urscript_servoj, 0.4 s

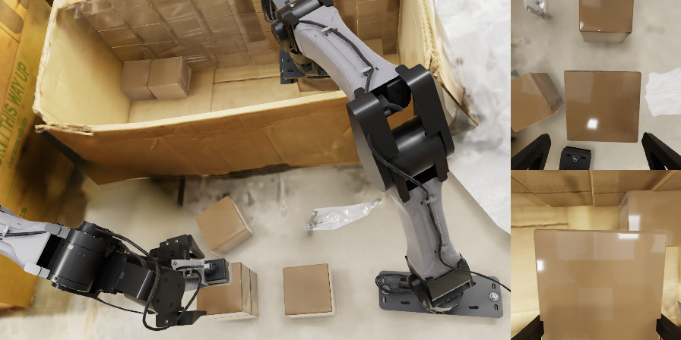R joints 31 116 104 -62 10 29, 401 -94 142, 32 0 -95, 1 -100 0, 78. L joints -105 63 54 -65 -8 -22, -28 89 153, 8 -30 -95, -99 -16 -3, 92. Camera -115 -204 853, 38 27 -88, 10 -96 -25
servoj([0.5487, 2.0199, 1.8169, -1.0771, 0.1770, 0.5133]) # right
rq_move(38) # right
servoj([-1.8283, 1.0985, 0.9506, -1.1274, -0.1391, -0.3903]) # left
rq_move(1) # left

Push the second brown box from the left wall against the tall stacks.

servoj([0.5508, 2.0408, 1.8322, -1.0631, 0.1899, 0.5065]) # right
rq_move(77) # right
servoj([-1.8295, 1.0668, 0.9196, -1.1045, -0.1128, -0.3813]) # left
rq_move(0) # left
